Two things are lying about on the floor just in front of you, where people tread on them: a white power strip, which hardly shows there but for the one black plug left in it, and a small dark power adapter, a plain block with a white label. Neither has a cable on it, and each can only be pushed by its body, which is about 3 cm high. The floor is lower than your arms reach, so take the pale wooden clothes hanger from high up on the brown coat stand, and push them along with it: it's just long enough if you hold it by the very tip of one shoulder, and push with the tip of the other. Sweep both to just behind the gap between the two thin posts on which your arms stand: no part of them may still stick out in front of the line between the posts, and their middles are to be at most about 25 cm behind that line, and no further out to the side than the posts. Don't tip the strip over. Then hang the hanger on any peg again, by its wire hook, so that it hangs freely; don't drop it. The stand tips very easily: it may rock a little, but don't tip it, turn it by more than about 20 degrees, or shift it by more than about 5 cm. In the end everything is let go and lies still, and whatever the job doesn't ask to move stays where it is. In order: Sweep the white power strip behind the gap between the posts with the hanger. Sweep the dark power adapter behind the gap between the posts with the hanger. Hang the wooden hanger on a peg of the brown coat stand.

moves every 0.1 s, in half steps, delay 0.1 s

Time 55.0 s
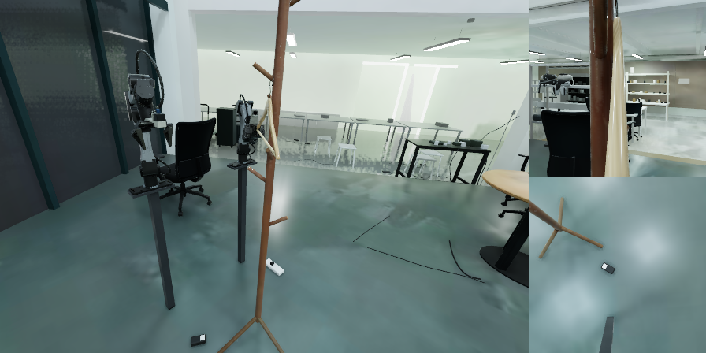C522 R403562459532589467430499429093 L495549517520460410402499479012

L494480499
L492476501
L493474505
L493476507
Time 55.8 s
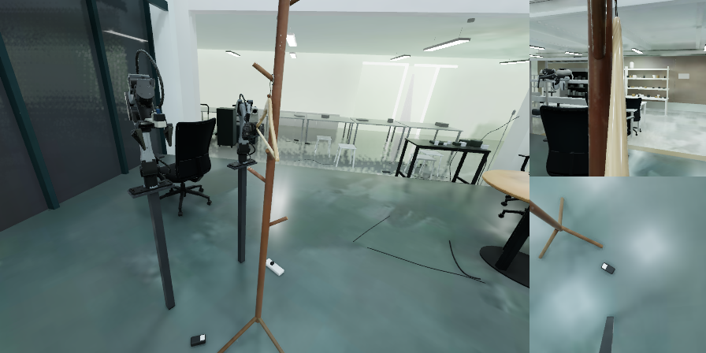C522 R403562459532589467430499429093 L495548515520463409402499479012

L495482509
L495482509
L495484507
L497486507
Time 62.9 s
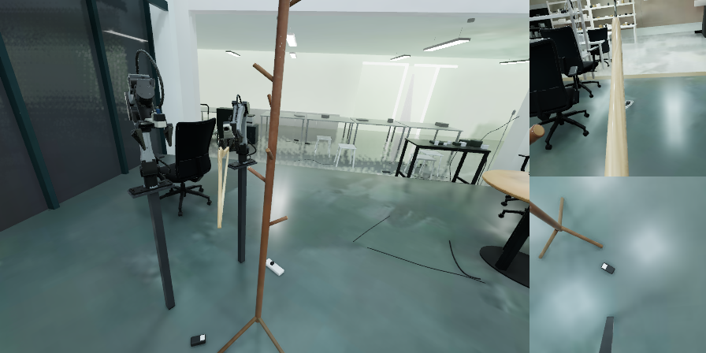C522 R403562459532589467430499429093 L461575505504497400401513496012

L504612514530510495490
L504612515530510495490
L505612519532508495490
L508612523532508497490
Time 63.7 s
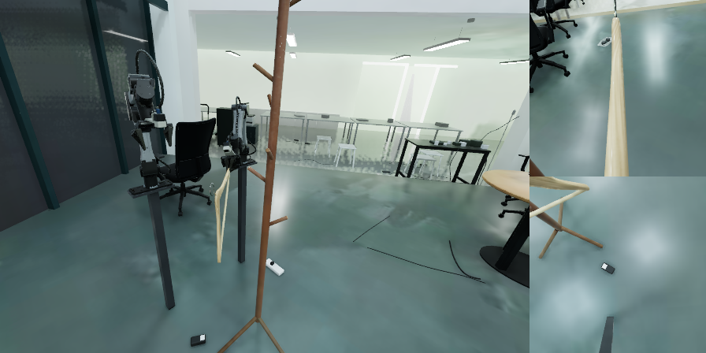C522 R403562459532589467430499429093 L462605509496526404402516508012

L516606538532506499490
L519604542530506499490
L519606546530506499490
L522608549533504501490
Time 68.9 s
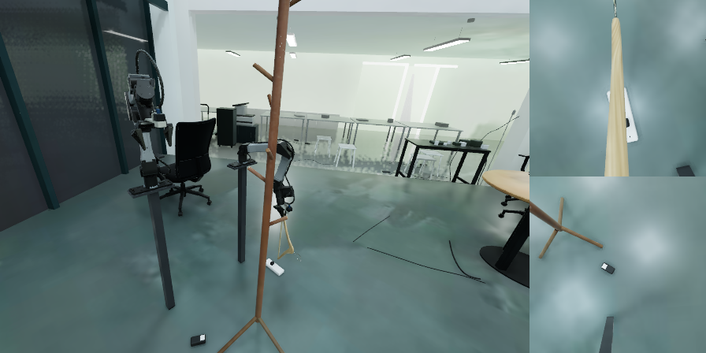C522 R403562459532589467430499429093 L546716586523594477414509450012

L474548577509486517490
L474552577507486517490
L483560584505482517490
L473548573505484517490
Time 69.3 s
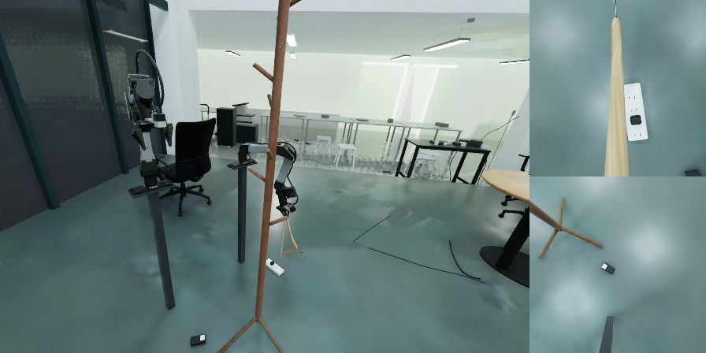C522 R403562459532589467430499429093 L552722595526594480419510443012

L469548572503484518490
L468552568501486518490
L475562575499484516490
L465552562499486518490
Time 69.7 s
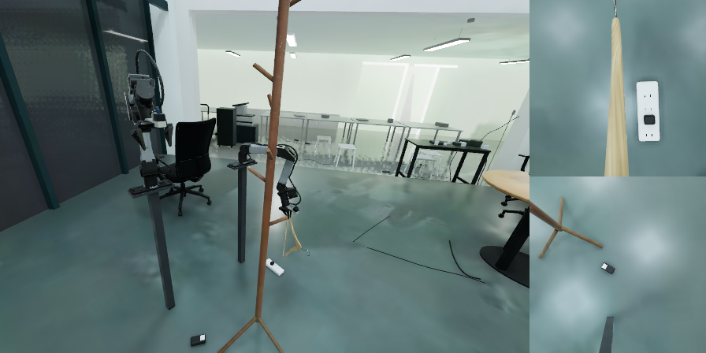C522 R403562459532589467430499429093 L558727604530594482425511435012

L458550555495488519490
L454548544493492519490
L458550539491492518490
L456548541491492518490
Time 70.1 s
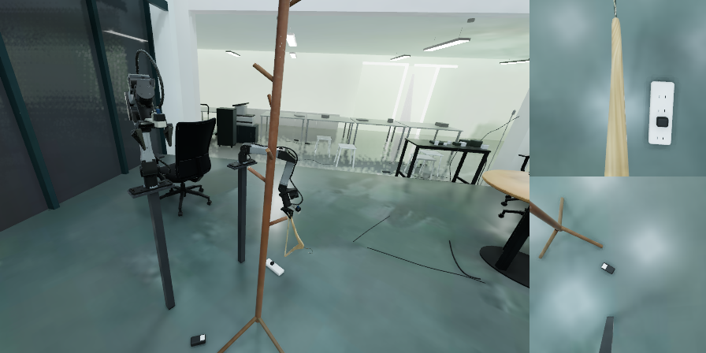C522 R403562459532589467430499429093 L562733613532593484430512429012

L451542534491492520490
L447536521491496520490
L443532513491498520490
L443532509491498518490
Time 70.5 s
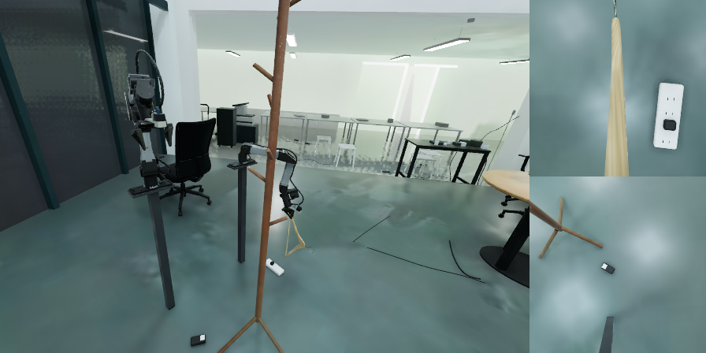C522 R403562459532589467430499429093 L565736618533593484434511426012

L443532511489498518490
L443534513489496518490
L443532513489496518490
L445530511491498518490
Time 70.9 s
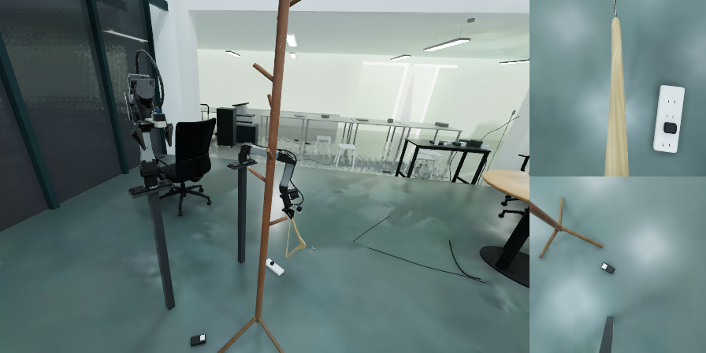C522 R403562459532589467430499429093 L565738620534592482435509424012

L442526503491498518490
L441524499493500517490
L439522498493500519490
L441522497493500519490
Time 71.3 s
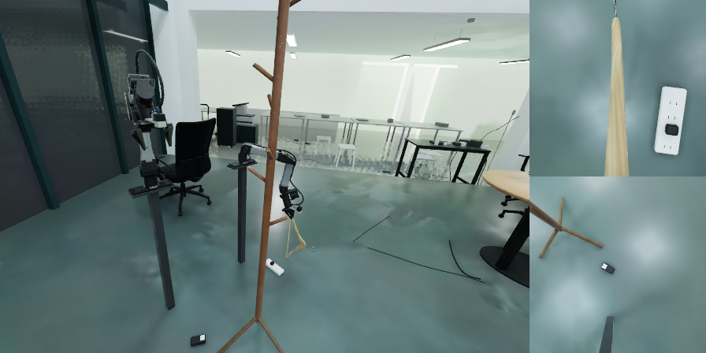C522 R403562459532589467430499429093 L566739622534592482436509424012

L441522497493500517490
L441522497493500517490
L443520497493500517490
L453514497496500515490
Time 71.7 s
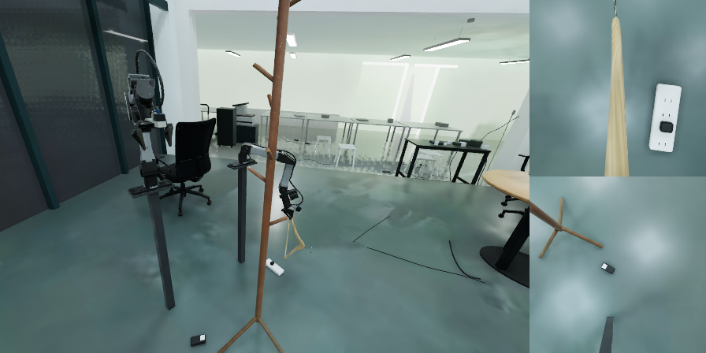C522 R403562459532589467430499429093 L563741622532593480436506423012

L473506498497500509490
L496500499
L508496499
L510496500
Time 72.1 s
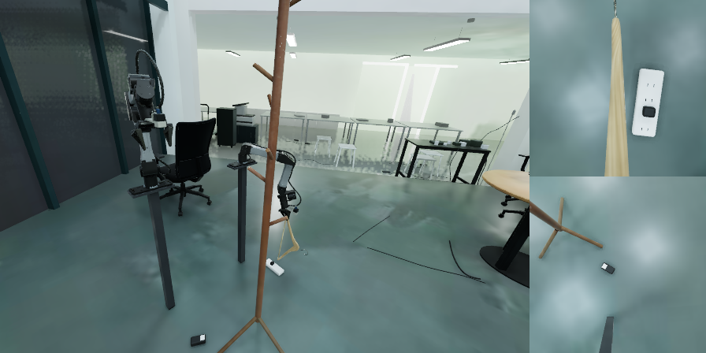C522 R403562459532589467430499429093 L557742621526594479436500423012

L510496500
L508496501
L508496501
L508498501
L508498501
L508498501
L506498501
L504498501
L504498501
L504498501
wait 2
L502504502
L503510504
L501512504
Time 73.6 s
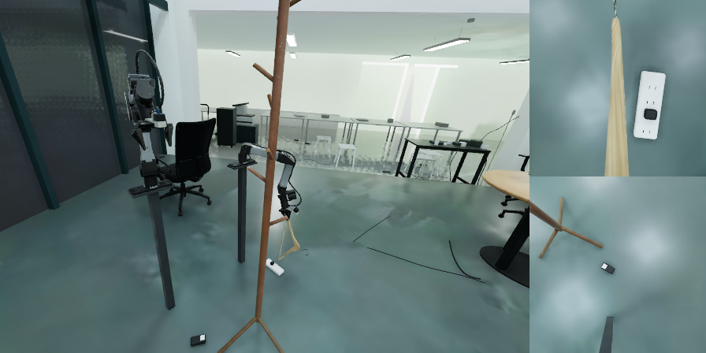C522 R403562459532589467430499429093 L559742621527594479436501423012

L490520504
L478528503
L472528502
L472526502
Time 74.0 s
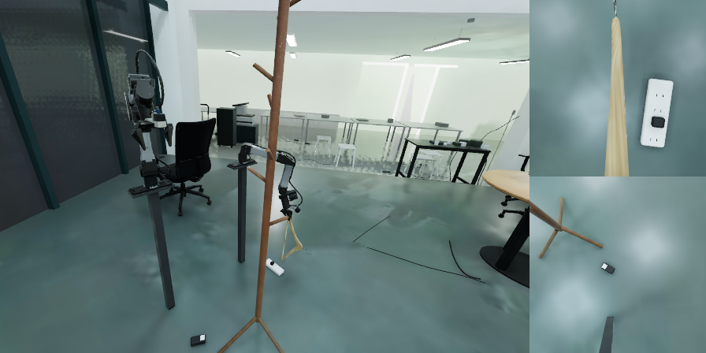C522 R403562459532589467430499429093 L561743622529593479436503423012

L476522502
L480520501500500502490
L480520499
L478522499
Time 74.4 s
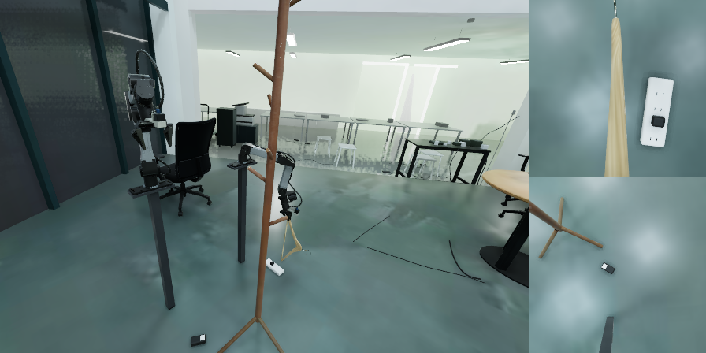C522 R403562459532589467430499429093 L561745622530593479436503423012

L480522499
L482520501
L484520501
L484520501
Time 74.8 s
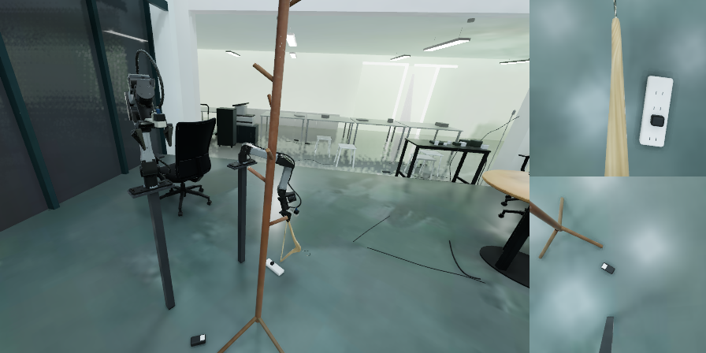C522 R403562459532589467430499429093 L560747622529593479436503423012

L482520501
L480520501
L478520501
L478522501
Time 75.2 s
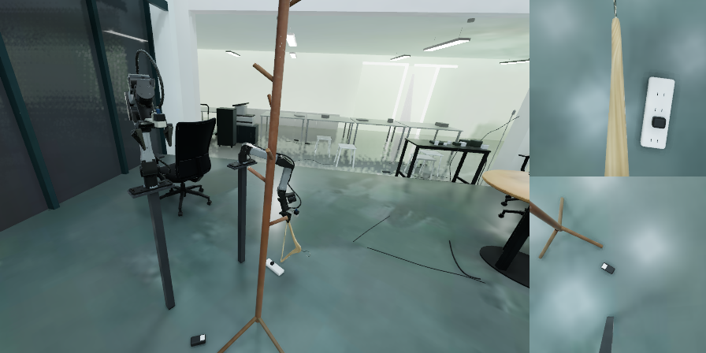C522 R403562459532589467430499429093 L560748622530593479436503423012

L478522501
L480522501
L480520501
L480520499
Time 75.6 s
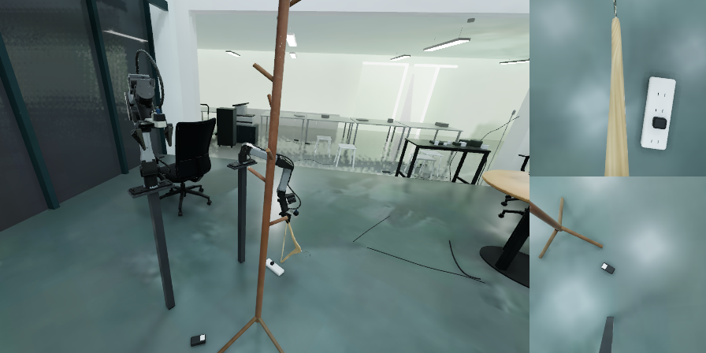C522 R403562459532589467430499429093 L560750622530593479436503423012

L478522499
L500500500500500500490
L500500500
hold
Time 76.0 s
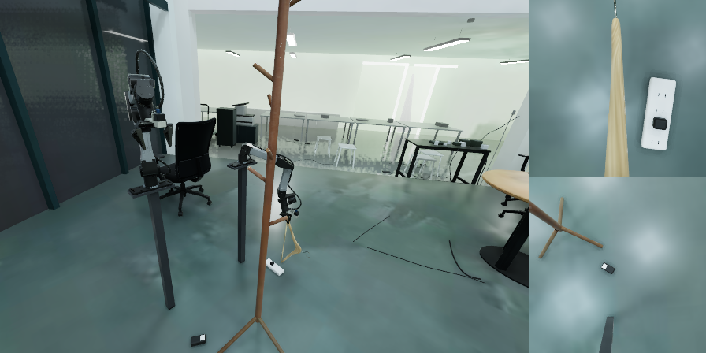C522 R403562459532589467430499429093 L560750622530593479436503423012

hold
L496498501
L496494501498498500490
L491494493
L490492487496498503490
L489492480497500505490
